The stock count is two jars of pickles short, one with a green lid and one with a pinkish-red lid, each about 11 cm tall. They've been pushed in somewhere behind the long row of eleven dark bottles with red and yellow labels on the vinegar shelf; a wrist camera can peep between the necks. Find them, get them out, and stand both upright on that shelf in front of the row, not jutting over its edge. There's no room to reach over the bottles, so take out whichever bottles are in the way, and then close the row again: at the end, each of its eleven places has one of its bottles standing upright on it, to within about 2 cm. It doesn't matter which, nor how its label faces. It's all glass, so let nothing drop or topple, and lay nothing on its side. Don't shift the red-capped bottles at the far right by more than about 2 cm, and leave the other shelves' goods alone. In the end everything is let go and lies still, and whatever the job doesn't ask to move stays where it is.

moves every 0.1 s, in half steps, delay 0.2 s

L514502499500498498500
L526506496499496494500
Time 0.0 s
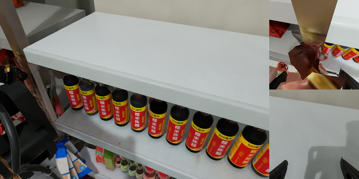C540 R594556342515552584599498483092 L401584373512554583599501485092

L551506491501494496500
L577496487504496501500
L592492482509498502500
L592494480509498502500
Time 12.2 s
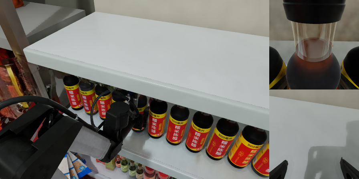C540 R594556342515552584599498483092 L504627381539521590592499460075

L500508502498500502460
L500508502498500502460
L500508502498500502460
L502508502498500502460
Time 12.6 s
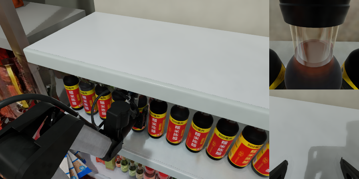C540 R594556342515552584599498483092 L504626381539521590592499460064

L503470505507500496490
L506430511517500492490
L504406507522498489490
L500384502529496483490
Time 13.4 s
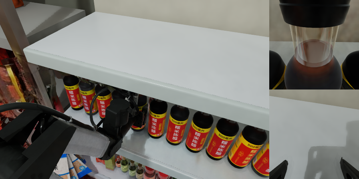C540 R594556342515552584599498483092 L503623381538521590592499461064

L495414477524496487490
L494422471520496487490
L492432463518496488490
L489438459518496488490
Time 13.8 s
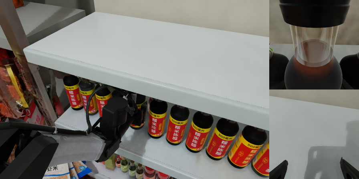C540 R594556342515552584599498483092 L502618378537519591593500462064

L491440451517498486490
L490442447517498486490
L501446432517500484490
L510448424515502482490
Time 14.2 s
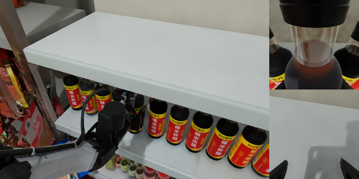C540 R594556342515552584599498483092 L500617371538520591592501462064

L510448443515500482490
L523448454514502480490
L538452457512504481490
L546458451510510481490
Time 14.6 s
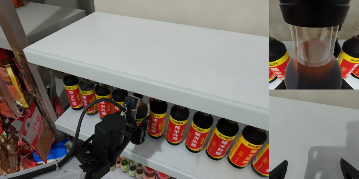C540 R594556342515552584599498483092 L503616359543519588590500456064

L556460455508512482490
L561462462509510484490
L570462466507510484490
L549456481506506482490
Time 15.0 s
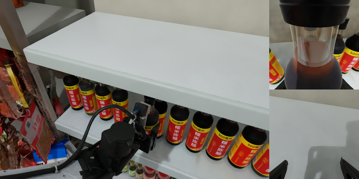C540 R594556342515552584599498483092 L513616351552518583585500447064

L552442484507504478490
L566424483510506473490
L587422475510512473490
L568420483508508474490
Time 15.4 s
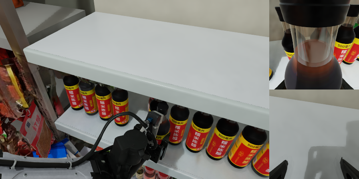C540 R594556342515552584599498483092 L521621346558522579580502441064

L566418483508506474490
L573418480508508474490
L590418472508512472490
L569420479508508472490
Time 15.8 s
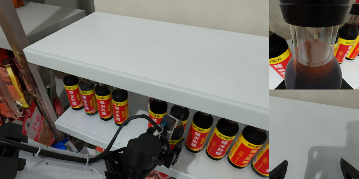C540 R594556342515552584599498483092 L532621342564522574575502434064

L569420477506508472490
L576420471506512472490
L592420463504516472490
L579418468504514472490
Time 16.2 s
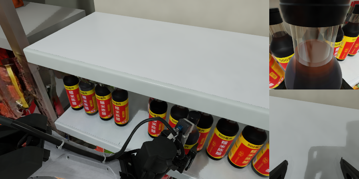C540 R594556342515552584599498483092 L542620337569522569570502429064

L581416466504514471490
L584416465504514471490
L597414458504516471490
L575416467504512471490
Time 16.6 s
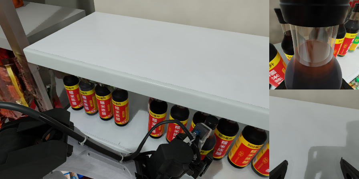C540 R594556342515552584599498483092 L553620332575522562564501423064

L575414467504512471490
L581412466504512471490
L596410460504516471490
L574412465504514471490
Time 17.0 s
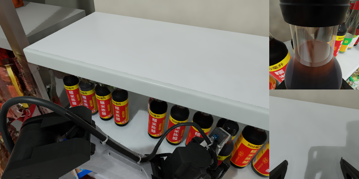C540 R594556342515552584599498483092 L563620328580522556558501418064

L576416471504514472490
L585422477506512472490
L591424478506514472490
L584430490506512472490
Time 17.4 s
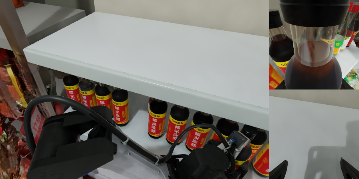C540 R594556342515552584599498483092 L574619324584521550552499414064

L574432502506510472490
L554456504505506478490
L533474499503504485490
L517484502504500489490
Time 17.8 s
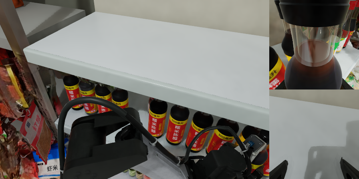C540 R594556342515552584599498483092 L585623323587521545546499411064

L513466505503500485490
L511480504504500491490
L509492502503500493490
L506502501503500495490
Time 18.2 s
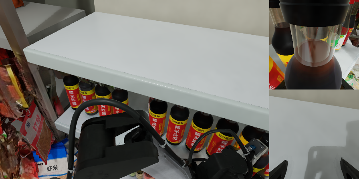C540 R594556342515552584599498483092 L587626322587522543544499410064

L504510501502498500490
L502516502
L500520502500498502490
L502524500
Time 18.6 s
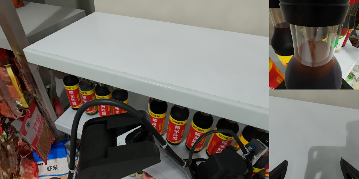C540 R594556342515552584599498483092 L587626322588521543544499410064

L500522500501500504523
L500522500501500504523
L500522500501500504519
L500522502
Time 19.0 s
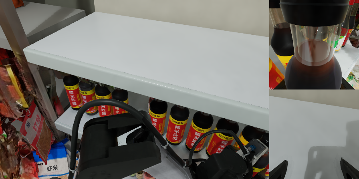C540 R594556342515552584599498483092 L587626322588521543544499410076

L500522502
L500522502
L500512500
L500504500
hold
L498502500
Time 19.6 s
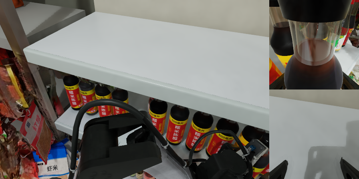C540 R594556342515552584599498483092 L587627323588521543544499410086

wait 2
L484498493
L470494486
L452490478
L439490473
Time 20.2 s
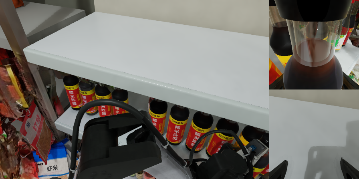C540 R594556342515552584599498483092 L587627323588521543544500410086

L425492478
L420496479501498504500
L410500493499492504500
L407502504499488506500
